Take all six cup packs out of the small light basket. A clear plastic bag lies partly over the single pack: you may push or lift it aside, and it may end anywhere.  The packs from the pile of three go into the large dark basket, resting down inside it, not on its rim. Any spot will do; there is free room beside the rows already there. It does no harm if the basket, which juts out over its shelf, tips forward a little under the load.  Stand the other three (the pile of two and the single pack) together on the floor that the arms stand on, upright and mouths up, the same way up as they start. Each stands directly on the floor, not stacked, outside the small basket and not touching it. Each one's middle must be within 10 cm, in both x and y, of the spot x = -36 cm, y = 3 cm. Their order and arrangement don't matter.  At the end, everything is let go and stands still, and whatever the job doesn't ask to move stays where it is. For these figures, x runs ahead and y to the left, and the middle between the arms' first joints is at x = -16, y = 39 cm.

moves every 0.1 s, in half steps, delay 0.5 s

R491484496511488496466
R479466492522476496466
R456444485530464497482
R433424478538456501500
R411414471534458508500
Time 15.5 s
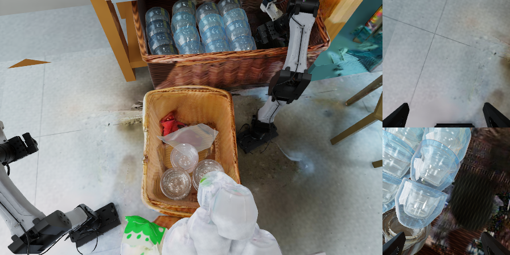C568 R576692431474587541586502551094 L358695310479590539588499548095

R405410471530462511500
R404410459522472513500
R405416444514480516500
R416428431507488517500
R428438426503492517500
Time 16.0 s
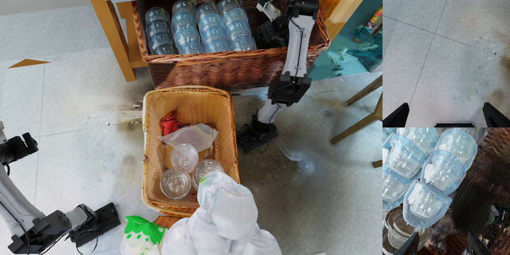C568 R570686429468582547576492564061 L358695310479590539588499548095

R439448425501496516500
R445454428500496513500
R447462427501496512500
R450464426501494512500
R455468424502494510500
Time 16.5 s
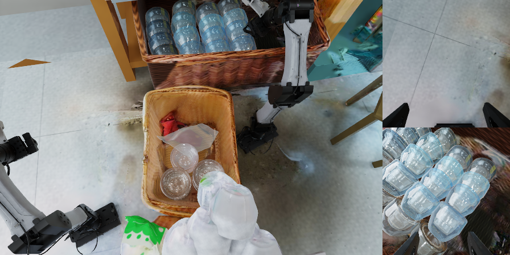C568 R552671421455574551566488575061 L358695310479590539588499548095

R459470426502494510500
R460474424500492509500
R462476425498490508500
R464482424496488507500
R464488424496488507500
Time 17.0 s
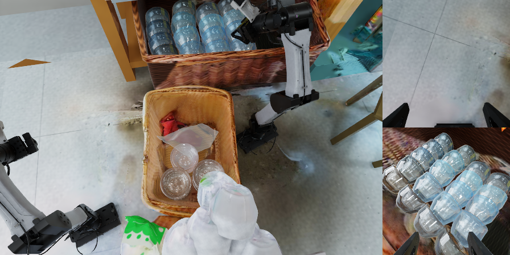C568 R539664408446570547559492580061 L358695310479590539588499548095

R467494423496488504500
R471500423494488504500
R476512428491488500500
R477522430487490498500
R479524434486490497500
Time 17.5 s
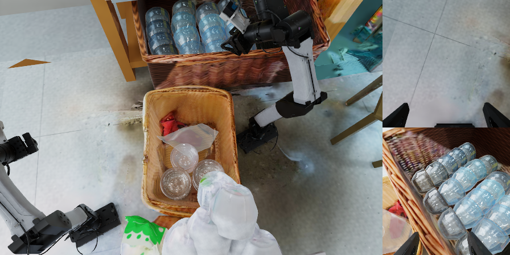C568 R528661392437568538547495588061 L358695310479590539588499548095

R484526434486492497500
R487528436487492496500
R489534432487492496500
R490534435486492497500
R490536435486494497500
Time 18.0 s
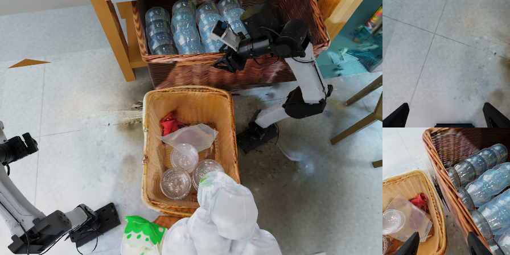C568 R521665374433571522531501595061 L358695310479590539588499548095

R489532437485494499500
R487532437487494500500
R487532437486494502500
R486534435486494502500
R486532435484494501500
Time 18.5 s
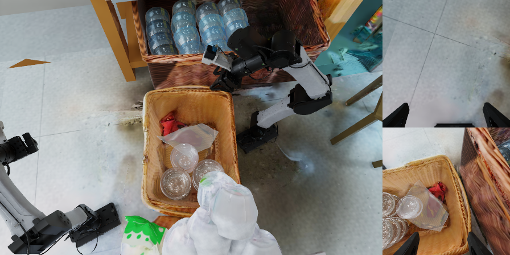C568 R518674358438578506520508598061 L358695310479590539588499548095

R486530435484494501500
R484532434484494501500
R485532432486494502500
R486532430484494501500
R486530430483494503500
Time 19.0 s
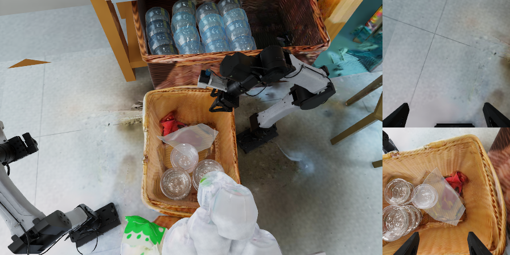C568 R518684343444582492510516598061 L358695310479590539588499548095

R486532430483494503500
R487532427483492503500
R487530424483492503500
R487530424483492503500
R486530430483494503500
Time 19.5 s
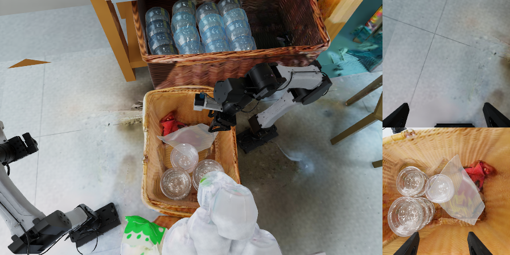C568 R517695329450585481503523597061 L358695310479590539588499548095

R486524444486496502500
R487520455487498503500
R487518462489498504500
R491520469490498502500
R492516471492498503500
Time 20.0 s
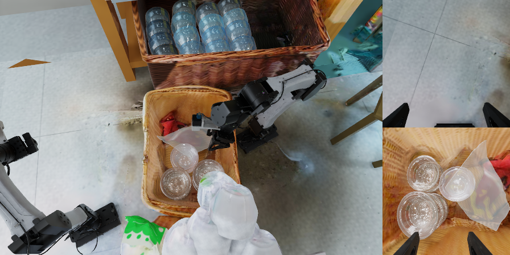C568 R516704315455585472496529595061 L358695310479590539588499548095

R492510476492498503500
R494508477494498504500
R493508479495498502500
R495510479
R494512481
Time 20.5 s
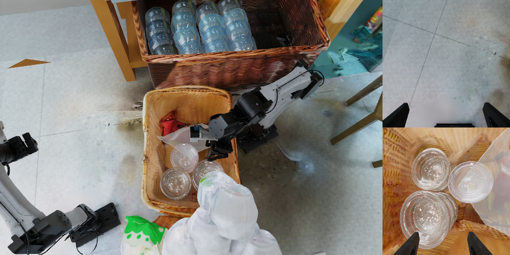C568 R516710309457584468495533594061 L358695310479590539588499548095

R496508485
R496502487
R496498491
R495498493
R496498496
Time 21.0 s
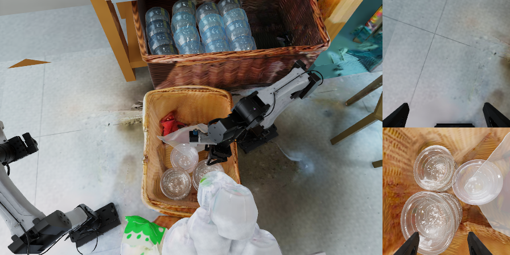C568 R515713306457584466494535594061 L358695310479590539588499548095

R496498496
R497498496
R497498496
R497498496
R497498496
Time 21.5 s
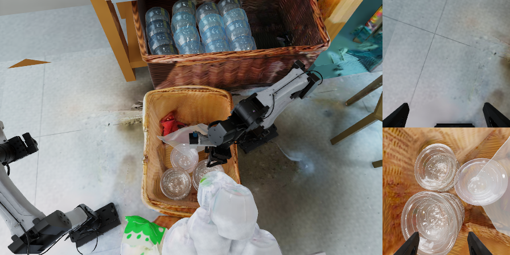C568 R515713305457583465494536593061 L358695310479590539588499548095

R497498496
R497498496
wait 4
R497534496507500490500
R500600491521498470500
R505628494529496461500
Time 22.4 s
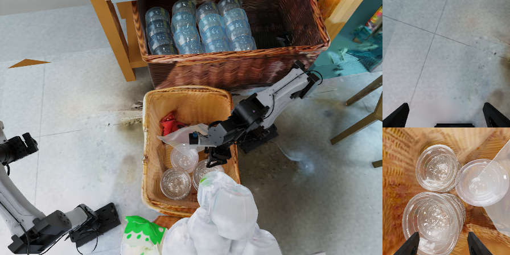C568 R515713305457583465493536593061 L358695310479590539588499548095

R507598499523498471500
R507538504511498487500
R504496502
R501490503
R501490503
R501490503
R501490503
